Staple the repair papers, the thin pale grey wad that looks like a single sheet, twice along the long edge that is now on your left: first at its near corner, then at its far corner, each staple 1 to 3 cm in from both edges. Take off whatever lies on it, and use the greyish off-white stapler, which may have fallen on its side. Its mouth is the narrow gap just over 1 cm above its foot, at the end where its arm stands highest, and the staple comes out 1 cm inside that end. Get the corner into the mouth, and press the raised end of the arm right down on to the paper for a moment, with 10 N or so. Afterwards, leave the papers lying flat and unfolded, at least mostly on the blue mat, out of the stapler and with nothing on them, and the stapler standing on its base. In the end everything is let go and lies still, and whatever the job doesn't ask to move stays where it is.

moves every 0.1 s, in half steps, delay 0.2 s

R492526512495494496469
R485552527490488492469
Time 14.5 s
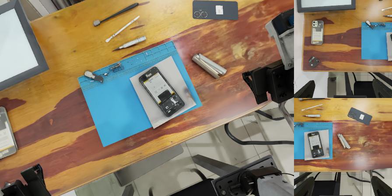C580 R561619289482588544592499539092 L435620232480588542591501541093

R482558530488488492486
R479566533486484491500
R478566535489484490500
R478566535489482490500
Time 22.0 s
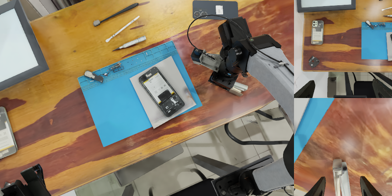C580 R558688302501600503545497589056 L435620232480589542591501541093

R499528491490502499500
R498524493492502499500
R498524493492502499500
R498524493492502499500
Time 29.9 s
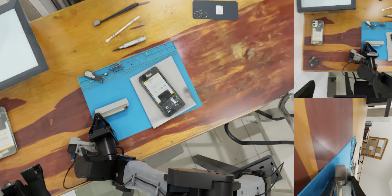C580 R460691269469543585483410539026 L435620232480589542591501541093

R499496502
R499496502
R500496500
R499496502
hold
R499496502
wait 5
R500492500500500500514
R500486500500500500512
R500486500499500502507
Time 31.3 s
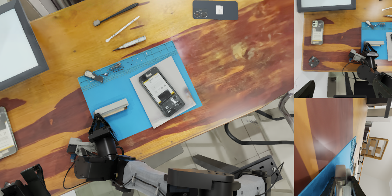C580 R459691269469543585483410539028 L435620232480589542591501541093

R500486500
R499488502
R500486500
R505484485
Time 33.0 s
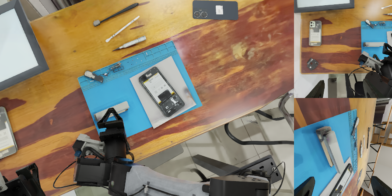C580 R475679266489563577492422562091 L435625235483589543593500537062

R539476534464544532500 L553540543513560498500
R539480534465544530500 L554542541513560498500
R541484530463544528500 L554542541514562496500
R541490530464544526500 L554542541512562496500
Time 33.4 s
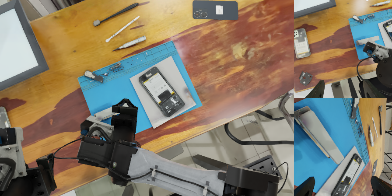C580 R483677272499575566513435575091 L439634241496588547599497513062

R541492528464542526500 L555546545512562496500
R541494528465542524500 L552554547510562495500
R542496526465542524500 L553556545510562495500
R539500528465542522500 L551554544511562493500
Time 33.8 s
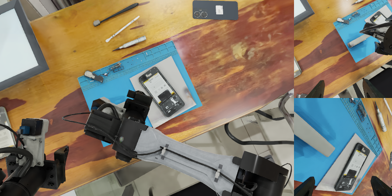C580 R491678276506585552531449580091 L444641246509586551599497489062

R540504526465542522500 L553552543511562493500
R540508526465542522500 L553552543513560494500
R542514525464542520500 L553550543513560494500
R542518525462540519500 L551550542513560494500
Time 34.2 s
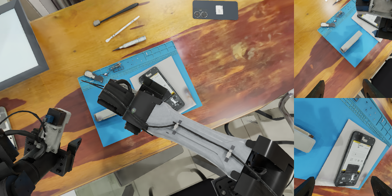C580 R500679282509595531553469579091 L450652254526584548591495459062

R541522524463540517500 L551550542513560494500
R537528521463538515500 L549548543515560492500
R536536518462536513500 L548542547517560493500
R523532508472526510500 L532516542518546496500
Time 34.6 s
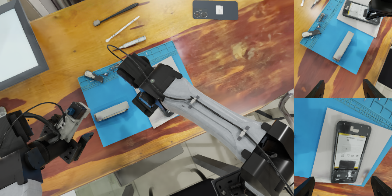C580 R508680287506599514570486570091 L457663259541583539577492436062

R508522501483516507500 L530508544522542497500
R497514495491508503500 L529504541520538496500
R499512496493506502500 L531512540519538494500
R501512498494506500500 L525506532515530494500
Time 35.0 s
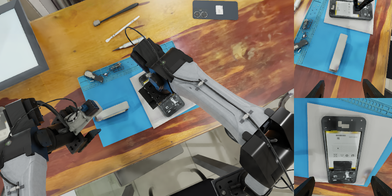C580 R512683289502600502578497562091 L461670263550581531561493421062

R503514499494506500500 L522502528515526494500
R504512501496504499500 L522496530515524494500
R504508501 L523500526511522493500
R506504502 L524502523510520495500
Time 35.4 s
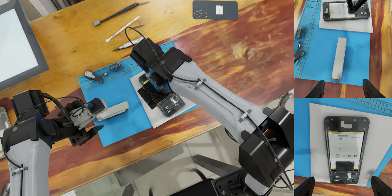C580 R511683288501600500579499561091 L463673267554580528550496414062

R504502501 L522500522510520495500
L522498524510518495500
L519500525511518493500
L518498521509514492500
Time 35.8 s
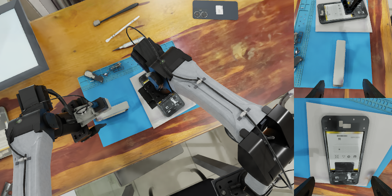C580 R511684289501600499580499561091 L464676268556579524543497410062

L516494516508512494500
L516488514506508494500
L514488515506508494500
L514488515506506494500
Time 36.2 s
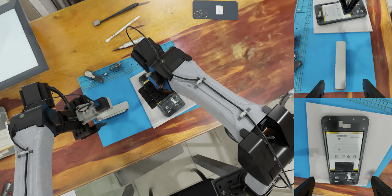C580 R511684289501600499580499560091 L465677269558579522539497408062

L512490515506506494500
L511492510506504496500
L508494507
L503496503
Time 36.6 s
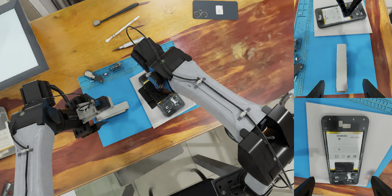C580 R511684289501600499580499560091 L466676271559577522537498407062

hold
hold
hold
hold
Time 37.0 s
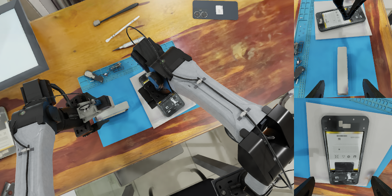C580 R511684289501600499580499560091 L467675271560576523536499407062

R501518503 L503522503500498500494
R501534504 L506540506500498500494
R501534503 L510542501
R504536499499502497500 L518548489489496496500
R504530501 L518546489491496497500
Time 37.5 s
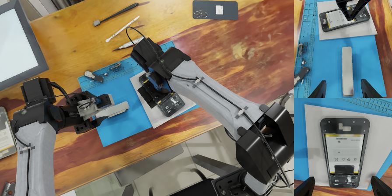C580 R511686289501600499580499560091 L467677274559576526536503407057

R501530503 L518542489491494497500
R504526499 L517536487491496497500
R504522499 L515532486491496497500
R504518499 L515530488491496497500
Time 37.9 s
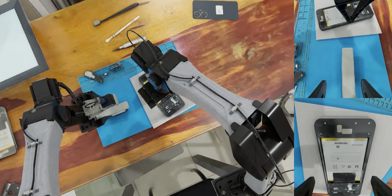C580 R511690290502600499580499560091 L469682275560576526536503407057

R504518499 L516530489491496497500
R505518497 L516530489491496497500
R503520497 L517530487491496497500
R503518497 L515526486491496497500
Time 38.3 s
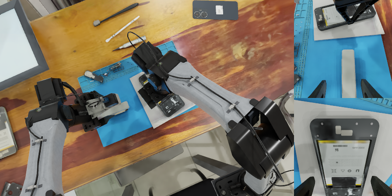C580 R511692290502600499580499560091 L470685276560576525536503407057

R503514497 L511522485491496497500
R503508497 L508518484492496497500
R503506499 L505516485492496497500
R503506499 L506516483492496497500
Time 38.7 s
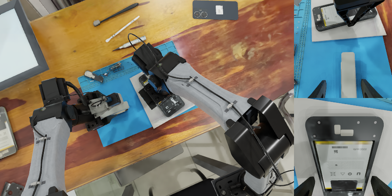C580 R511694289502600499580499560091 L472686276560576525536502407057

R503506499 L505514485492496499500
L504510489
L502506494
L501504496
